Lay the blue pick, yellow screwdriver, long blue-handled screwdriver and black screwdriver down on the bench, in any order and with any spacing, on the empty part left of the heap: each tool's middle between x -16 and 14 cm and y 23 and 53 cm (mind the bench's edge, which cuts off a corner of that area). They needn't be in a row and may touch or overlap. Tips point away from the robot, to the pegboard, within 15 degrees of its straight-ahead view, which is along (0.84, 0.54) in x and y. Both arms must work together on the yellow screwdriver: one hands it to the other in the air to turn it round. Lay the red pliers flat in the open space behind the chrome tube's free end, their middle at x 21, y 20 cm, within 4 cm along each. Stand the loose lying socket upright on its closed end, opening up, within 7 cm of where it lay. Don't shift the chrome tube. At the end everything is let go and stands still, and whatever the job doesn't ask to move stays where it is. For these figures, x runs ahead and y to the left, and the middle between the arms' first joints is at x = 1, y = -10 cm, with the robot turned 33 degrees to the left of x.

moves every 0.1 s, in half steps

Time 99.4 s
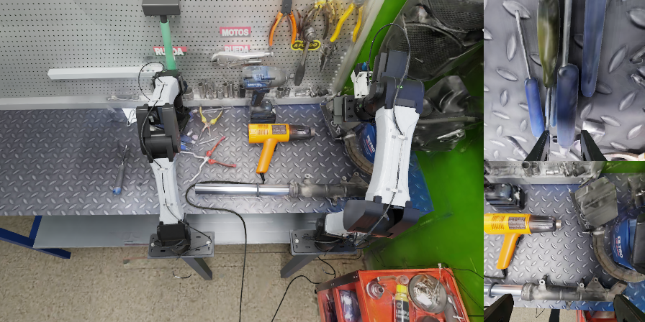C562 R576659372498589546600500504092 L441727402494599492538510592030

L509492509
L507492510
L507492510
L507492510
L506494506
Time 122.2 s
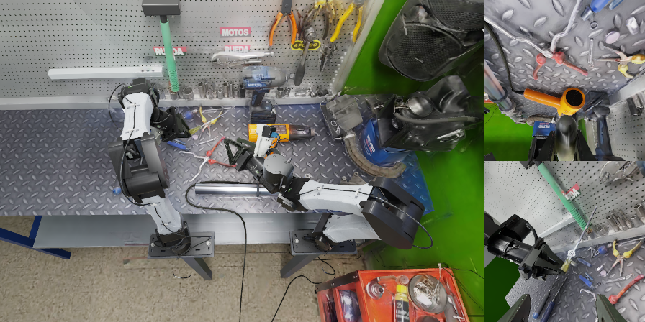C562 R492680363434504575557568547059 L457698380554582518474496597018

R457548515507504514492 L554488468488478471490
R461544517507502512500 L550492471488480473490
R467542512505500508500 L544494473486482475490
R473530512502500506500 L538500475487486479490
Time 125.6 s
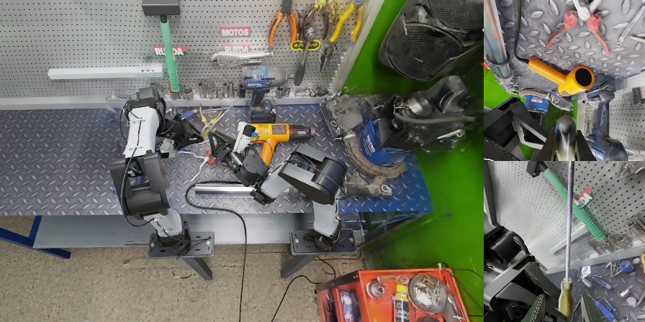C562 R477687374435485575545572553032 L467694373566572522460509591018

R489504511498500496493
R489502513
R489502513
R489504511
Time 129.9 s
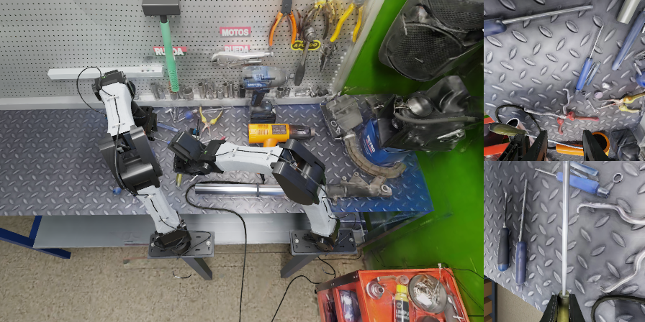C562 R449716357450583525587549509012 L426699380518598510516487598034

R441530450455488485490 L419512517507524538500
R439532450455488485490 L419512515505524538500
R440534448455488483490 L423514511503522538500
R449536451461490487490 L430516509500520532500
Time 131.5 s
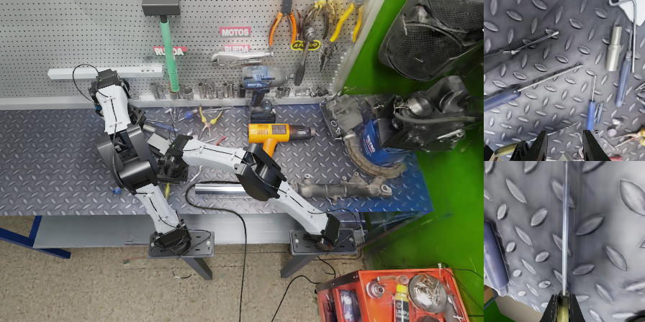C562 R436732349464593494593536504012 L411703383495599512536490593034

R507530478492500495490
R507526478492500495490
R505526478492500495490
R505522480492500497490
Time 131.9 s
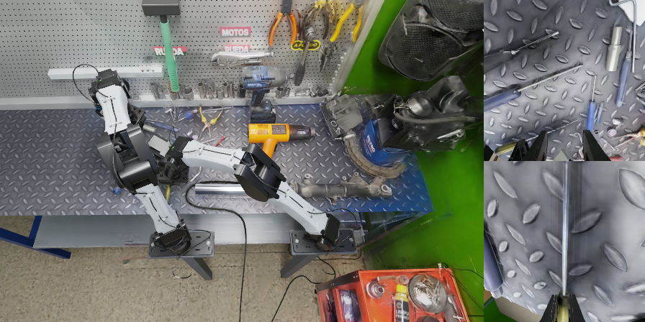C562 R436734348465593493594535504012 L411703383494599512536490593034

R503514486494502498490
R502504494
hold
R498496502
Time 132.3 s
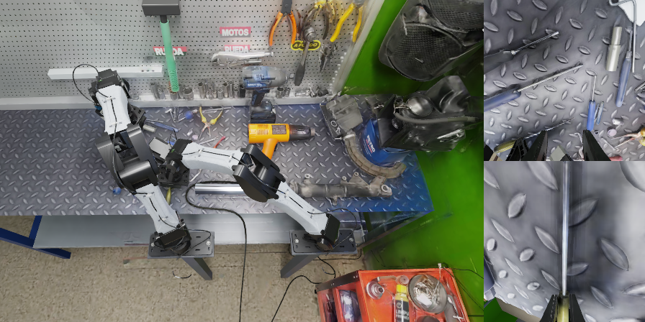C562 R437736346466594491594534502012 L411703383494599512536490593034

R500496502
R500496502
R500496502
R500496502
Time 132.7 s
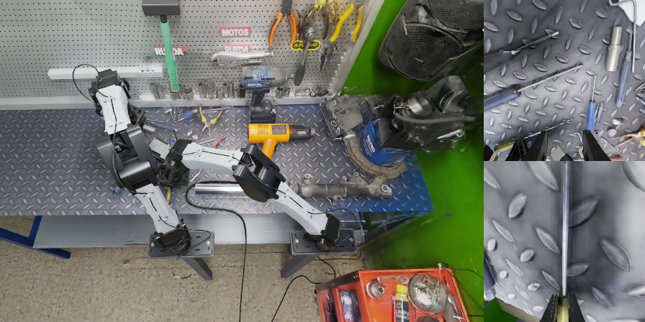C562 R437736346466593491594535502012 L411703383494599512536490593034

R500496502
R500496502
R500496502
R500496502
R500496502500500500521
R500496502500500500521
R500496502500500500516
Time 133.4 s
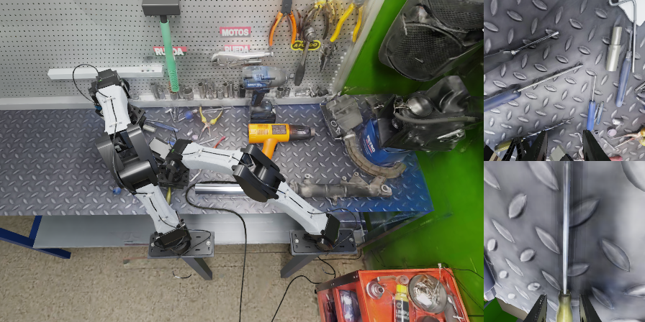C562 R437736346466593491594535502031 L411703383494599512536490593034

hold
R500496502
R498496502
R494468502502500506500
R490440505505500512500
R488412507507500518500
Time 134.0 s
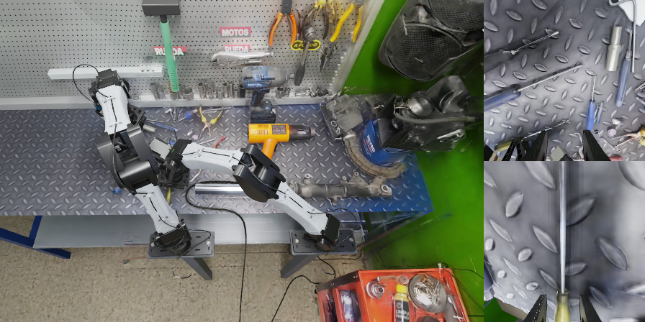C562 R437735346466594491594534502031 L411703383495599513536490593034

R489384509510500523500
R491392509509500521500
R523410511509498513500
R553436512508498503500
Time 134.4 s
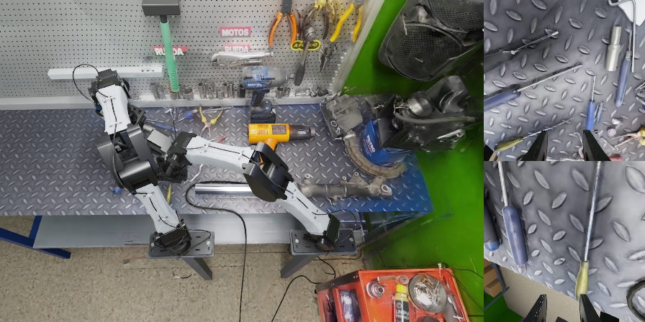C562 R437722346459591494591541503031 L411703383495599513536490593034

R567448516510496497500
R574444525514496497508 L510510505502500498500
R580442527514496497508 L521520511504500498500
R586446526516496495500 L533530514504500496500
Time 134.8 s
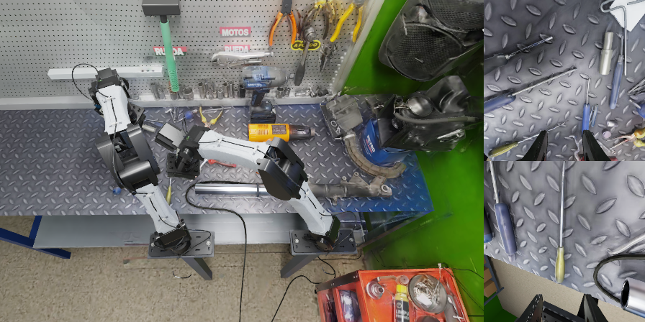C562 R449716348461592495592539505039 L410703386494598516535487593034

R564458522514496497500 L534534500498500494500
R566462524516496495500 L546538501497502492500
R576464521516496493500 L550542505501500492500
R590460524515496491500 L559548506501500490500
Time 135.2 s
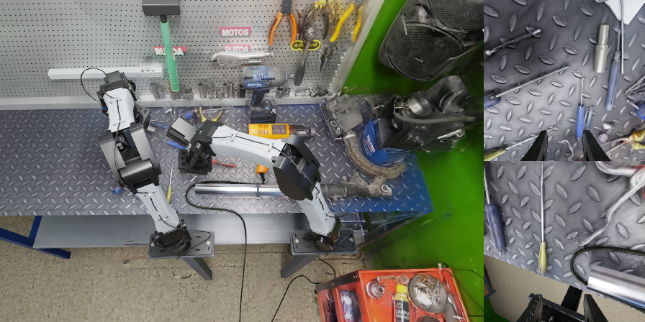C562 R459711350465594498593535508039 L414708389495598519535484592034

R568460526516498495500 L550536499499500490500
R566458526516496495508 L548534501501500490494
R574464521516496493508 L548538505503500492494
R590464522515496491500 L558544504501500490500
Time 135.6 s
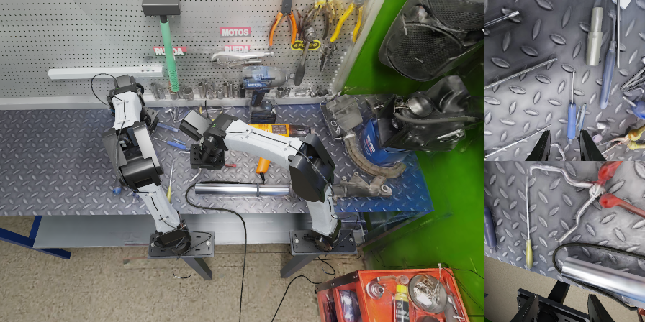C562 R470706352468595501594532510046 L420713392498597522535480592029

R568468522516496495500 L552534497499500492500
R568466522516496495500 L546536497499500492500
R575468519515494491500 L542542497499500492500
R592466522515496489500 L546548499499500492500
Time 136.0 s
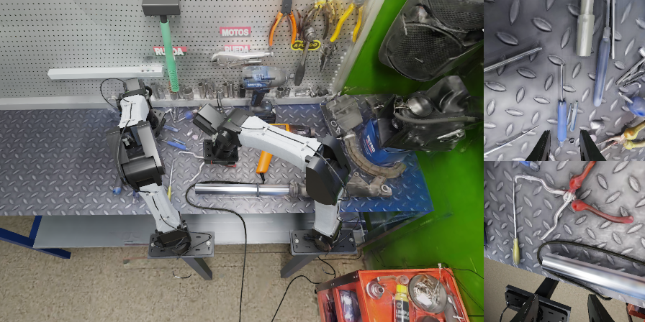C562 R480701354471596505595528512046 L425717394501597526534475591029

R570468521516496493500 L542542491495500492500
R570468521516496493508 L533544486489500493500
R577472519513494491508 L525548484487500493500
R592470520513496489500 L523554486486500495500
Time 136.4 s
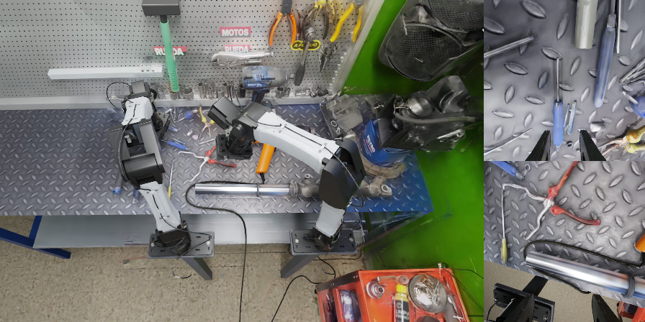C562 R491696357474596509596524514054 L427722395503597525533476591029

R569474519513496491500 L521544485488502495500
R567472518515494491500 L521530485492502497500
R569478515513494489500 L517518487
R573478515511496489500 L517516485
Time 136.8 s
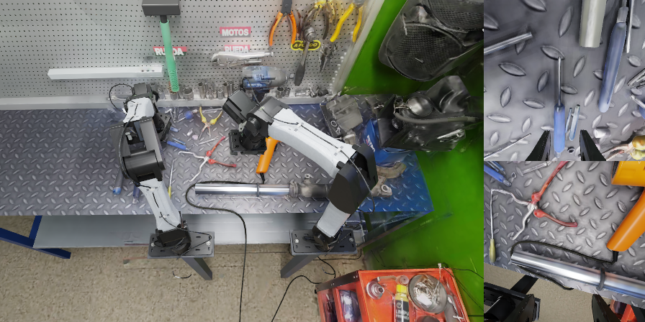C562 R501692359477597512597521516054 L428724395504597523533477592029

R565476516513496491500 L517516483494502498500
R549484511512494493500 L517516483494502498500
R543488509510496493506 L513512487
R541492507507496491506 L507506491
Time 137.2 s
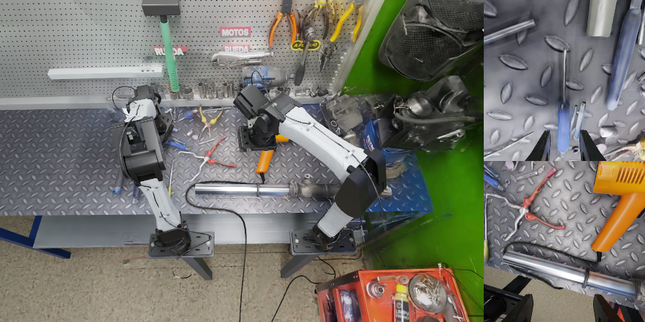C562 R508689361479596516597518518058 L430726393505598520533479592029

R538492505506498494500 L502502496
R534492506506498494500
R532492504506498494500
R532492504508498493500
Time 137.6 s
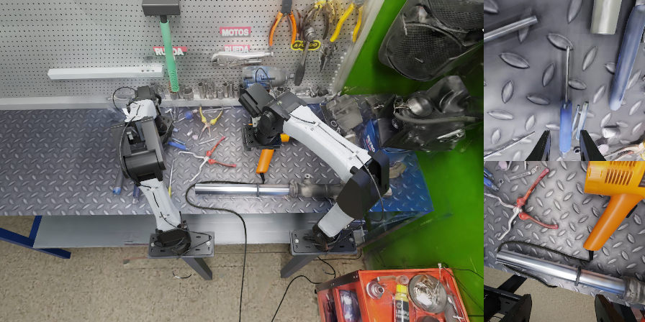C562 R511688361480597516597517518059 L430727393505598520533480592029

R530490506508498495500
R530492506508498495500
R524496504506498496500 L500496502
R520500501504498496500 L500496502
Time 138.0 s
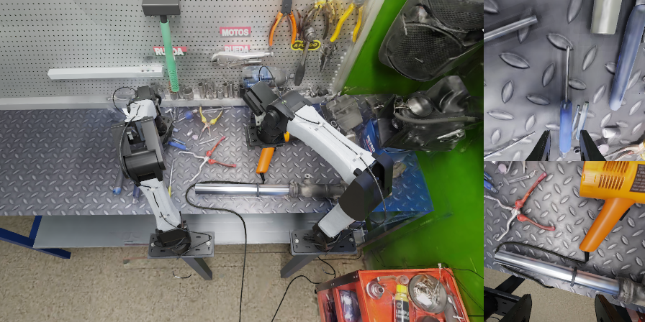C562 R513687362480596518597516519059 L430727393505598520533480592029

R516500501
R516500499 L500496502
R516500501 L500496502
R514500501
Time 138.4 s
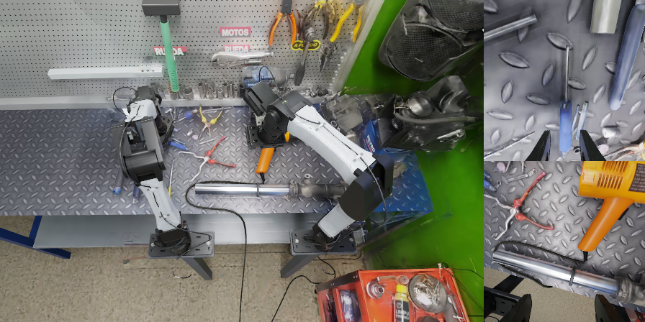C562 R514687362481597518597516520059 L430727393505598520533480592029

R512498501
R508498501
R504500500
hold
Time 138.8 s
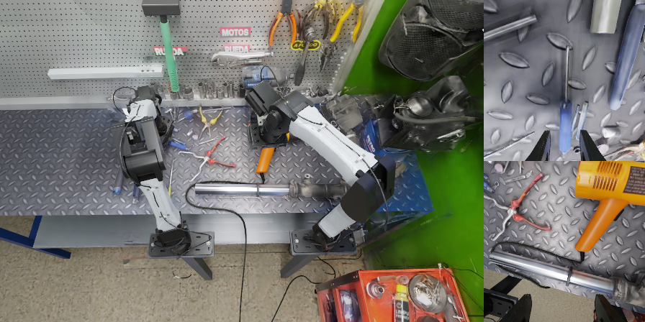C562 R515687362482597519597514520059 L430727393505598520533480592029

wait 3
L504506500498500496500
L510516497496500494500
L508526499495500492500
L508534499494500494500
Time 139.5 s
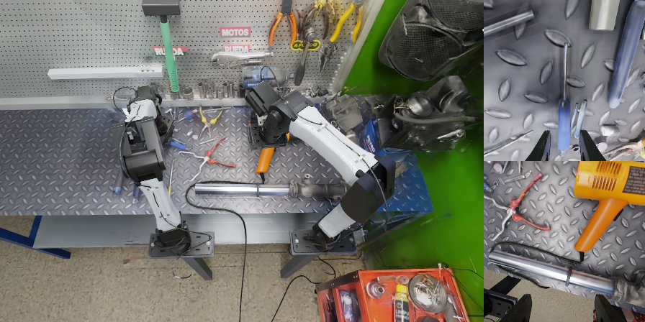C562 R515687362482597519597514520059 L431727393506598520533479592029

L504536500494500494500
L504540500492500495500
L504540498492500495500
L502540500492500497500
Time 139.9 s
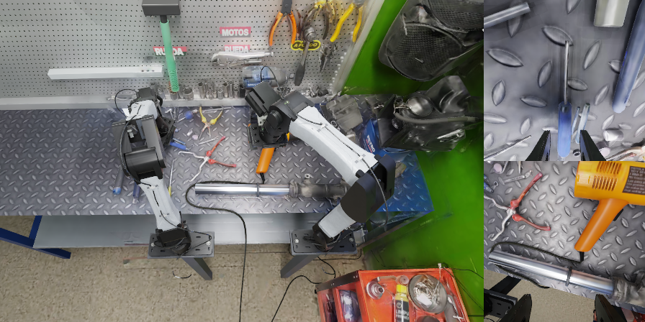C562 R515687362482597519597514520059 L431730393508598519533480592029

L502538502494500496500
L502538504494500496500
L502532502
L502528500
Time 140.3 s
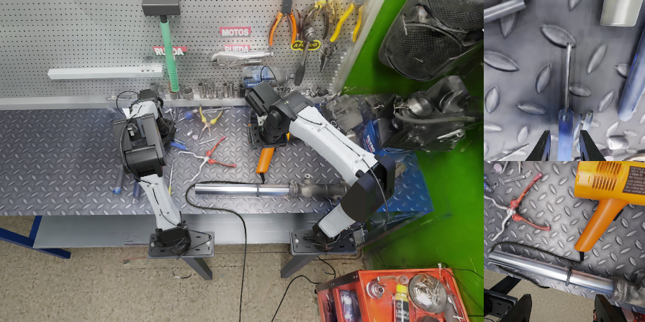C562 R515687362482597519597514520059 L431732394509598517532481593029

L500522502
L500520502
L500520500
L500520502
L500516502
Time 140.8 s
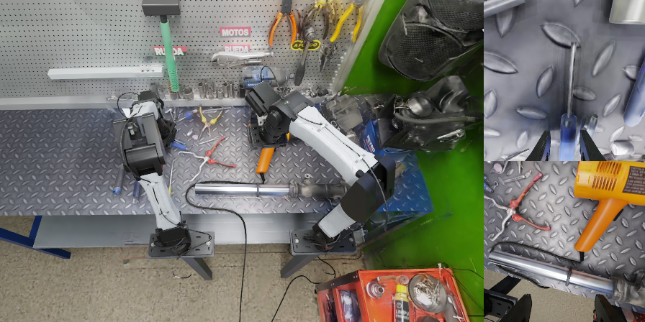C562 R515687362482597519597514520059 L432734393509598516532482593029

L498506504
L498498506
L498498506
hold
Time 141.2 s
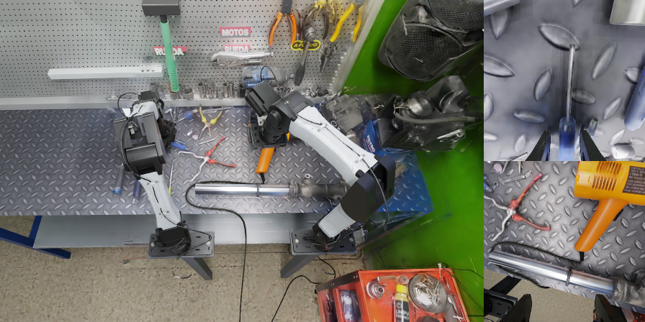C562 R515687362482597519597514520059 L432735394510598516532482593029

hold
hold
L500500500500500500472
L500500500502500500472
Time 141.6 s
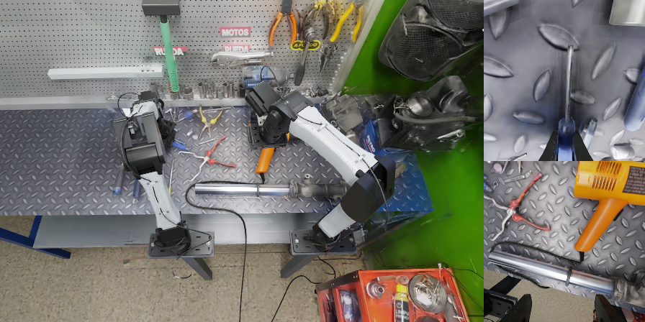C562 R515687362482597519597514520059 L431735394510598516532482593014

L500500500500500500487
L500500498500500500487
L500500496500500500487
L500480500504500502490
L498458504510500501490
L499438508516500503490
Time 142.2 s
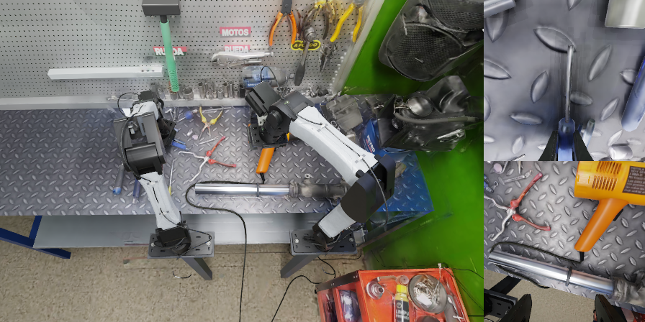C562 R515687362482597519597514520059 L431734395510598517532481593014

L497418512522500505490
L497428508518500505490
L498450502512500503490
L500474498
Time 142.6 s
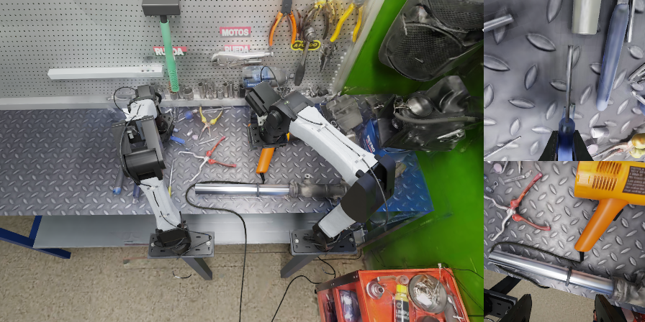C562 R515687362482597519597514520059 L431727397508597524533474591014

L500480496
L500480496
L500480496
L500480496
L500486496
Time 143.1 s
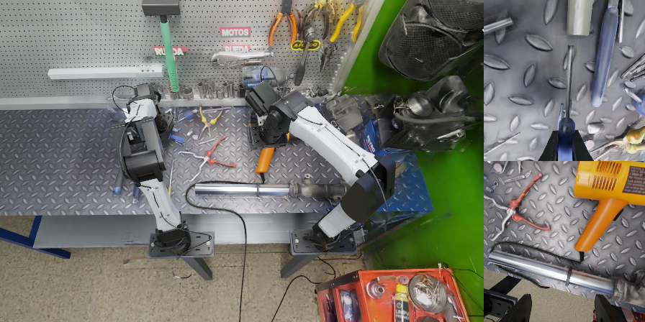C562 R515687362482597519597514520059 L431724397507596526533473590014

L500496494
L500504494
L500506494
L500504494
L500504494
L500504496
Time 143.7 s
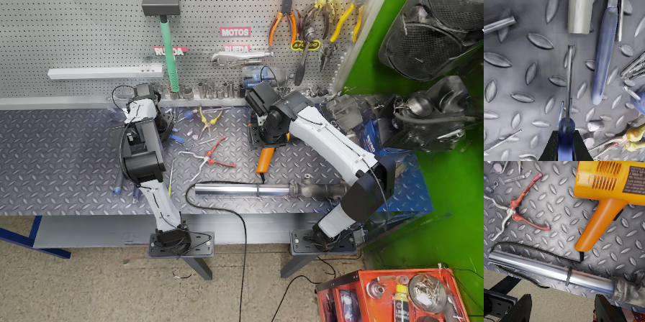C562 R515687362482597519597514520059 L431724396507596526533473590014

hold
hold
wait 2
L497500492500508500490
L495500484498518500490
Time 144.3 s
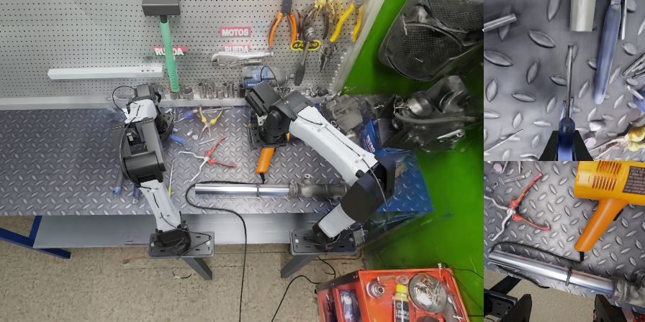C562 R515687362482597519597514520059 L432725395508596525534474590014

L492500472498532502490
L484498467498542502490
L481498461498550502490
L481498461500556504490
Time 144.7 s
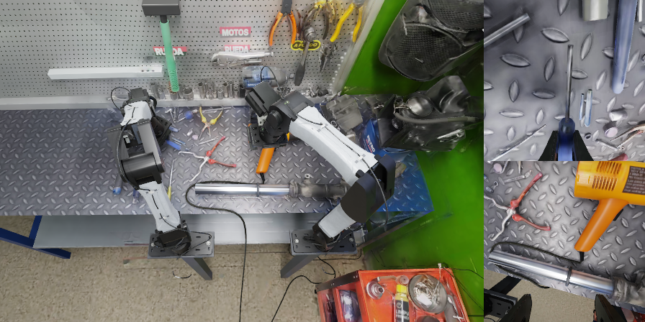C562 R515687362482597519597514520059 L430725389513597520549476584014

L483498461500560504490
L483498461500560504490
L482498463502562502490
L481498461502562502490
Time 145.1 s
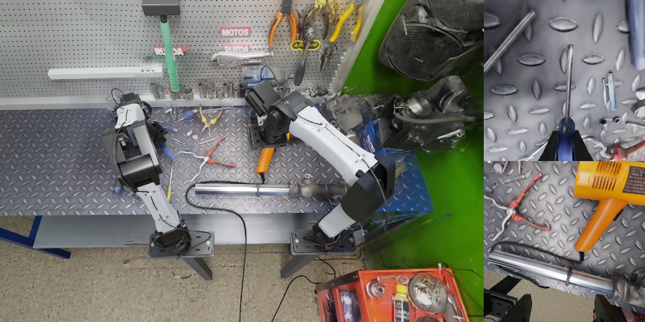C562 R515687362482597519597514520059 L427725382517597514570478568014

L481498461502562502490
L483498461502562502490
L483500461502560502490
L483500461500560502490
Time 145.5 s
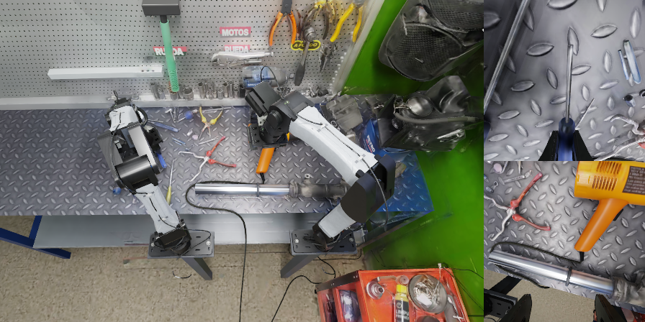C562 R515687362482597519597514520059 L425725375521597508585478547014

L481500461500560504490
L477500459500562504490
L477504461500560506490
L477508461500560506490
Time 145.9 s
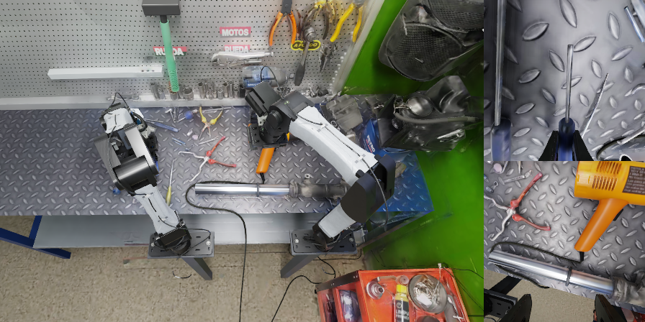C562 R515687362482597519597514520059 L423725369523597501595478522014

L482522471500546504490
L484530477500532504490
L487534485498520502490
L487534491500514502490
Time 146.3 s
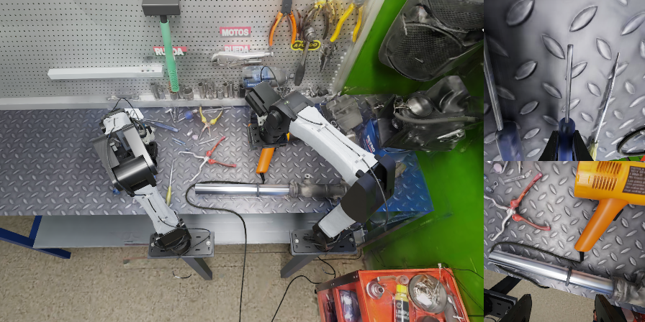C562 R515687362482597519597514520059 L422728365522598498597478508014

L490532497500510502490
L492534495496506502490
L494534496496504500490
L494536496
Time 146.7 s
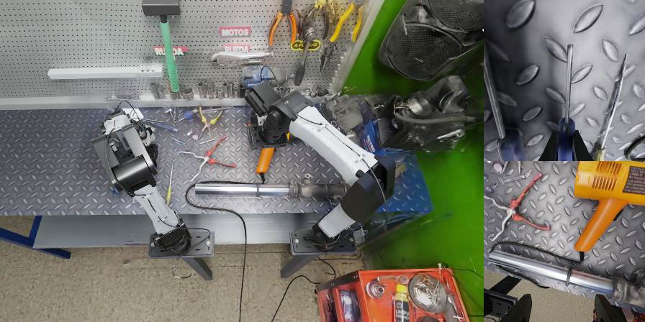C562 R515687362482597519597514520059 L421730365521598499598479505014

L496538496496504498490
L496536494494504498490
L496532494494502498490
L496526496
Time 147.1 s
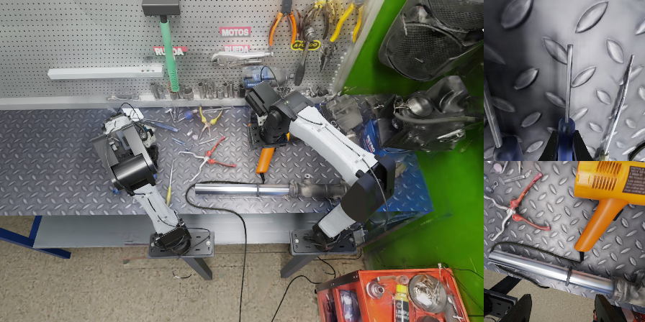C562 R515687362482597519597514520059 L421732365521598499598479505014

L496524496
L496524496
L496524496
L496518496
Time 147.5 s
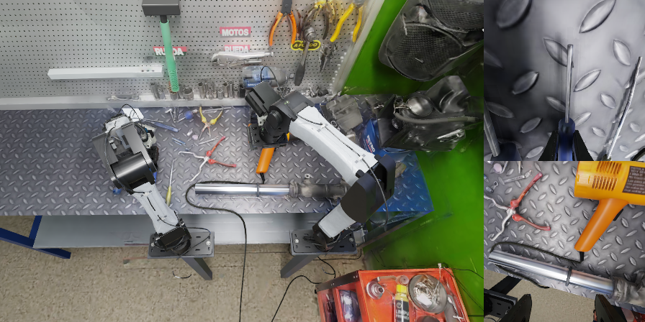C562 R515687362482597519597514520059 L421734364522598497598479505014

L496510496
L496504500
hold
hold
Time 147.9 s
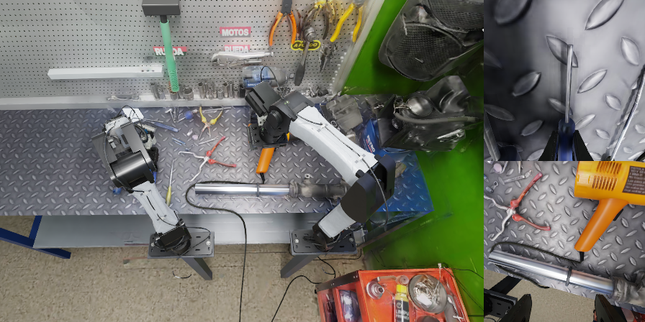C562 R515687362482597519597514520059 L421735364521598496598479505014

hold
hold
hold
L500500502500500500519
L500500502500500500519
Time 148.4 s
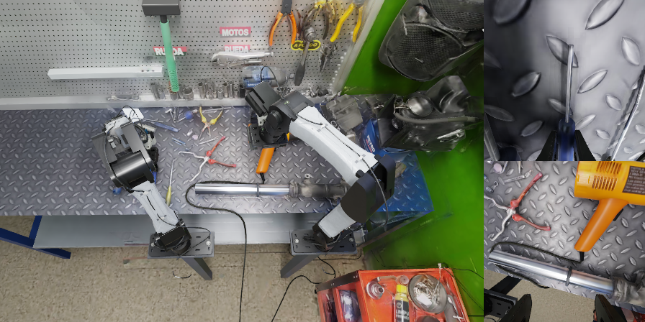C562 R515687362482597519597514520059 L421735364522598496598479505024

L500498502500500500515
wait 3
L495476508510500505500
L489452515519500509500
L490424527529502514500
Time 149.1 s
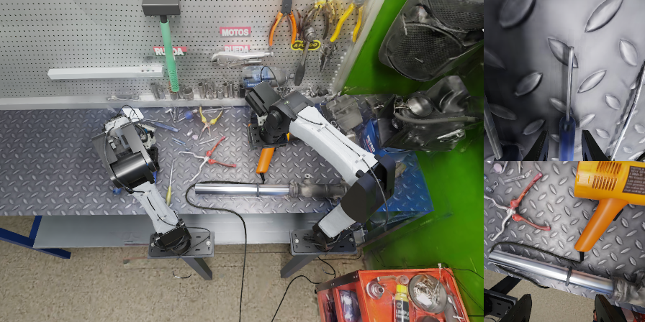C562 R515687362482597519597514520059 L420733365520598499598480504032

L491402539537504520500
L514420553525514518500
L538448562509524515500
L546470561499526512500
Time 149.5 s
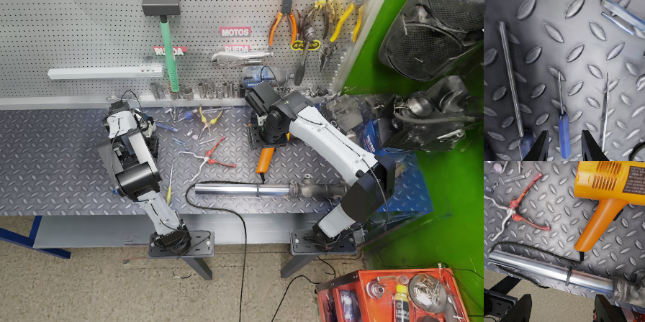C562 R515687362482597519597514520059 L422722373511599509599489494032

L548482561493524513500
L546490559489522513500
L546490561489522513500
L548488565491522515489
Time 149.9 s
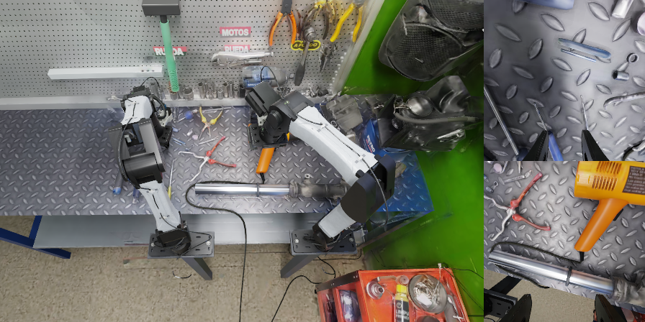C562 R515687362482597519597514520059 L431722383507600501597493479029

L549488567491522515489
L548490565493522515495
L548490565493522515500
L550490565491524515500
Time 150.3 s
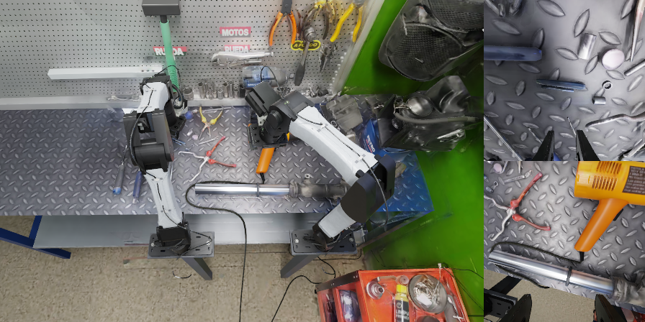C562 R515687362482597519597514520059 L440721393502600494594496465022

L546490563493522515500
L546492561493522515500
L540492551495522512500
L535494548497520512500
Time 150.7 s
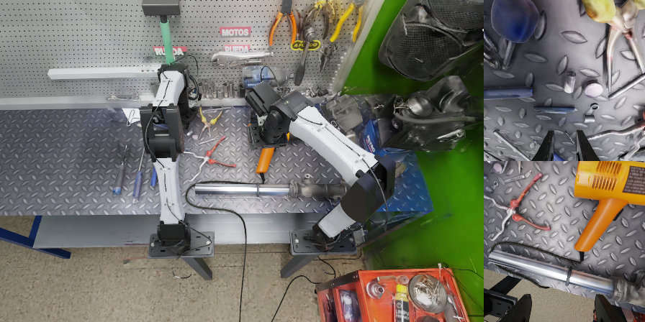C562 R515687362482597519597514520059 L447721402495599489589499454022

L529494538497518510500
L522494529499514508500
L515504519496510506500
L511508511496508504500
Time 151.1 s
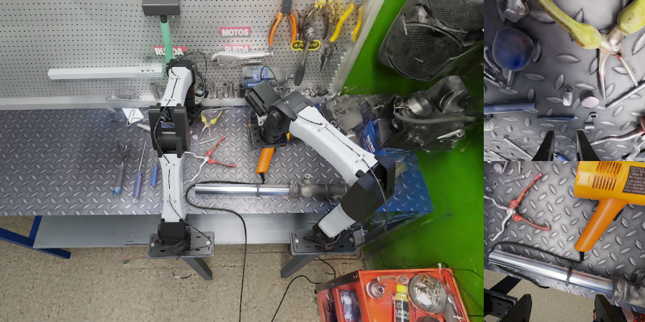C562 R515687362482597519597514520059 L450722407491599488586501449022

L509514507496506504500
L510514505494506502500
L512510505496506502500
L513510507496506502500
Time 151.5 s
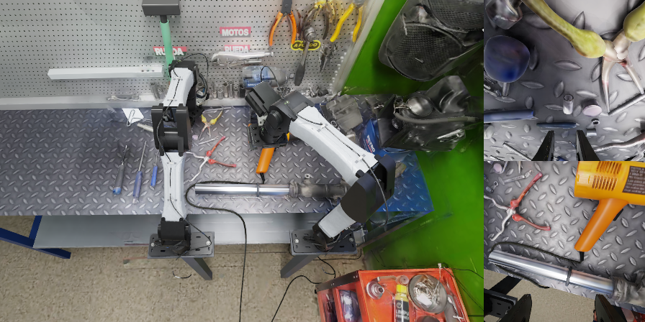C562 R515687362482597519597514520059 L450725407491598485585500448022

L513508507496504502500
L510504505
L510502503
L508496501
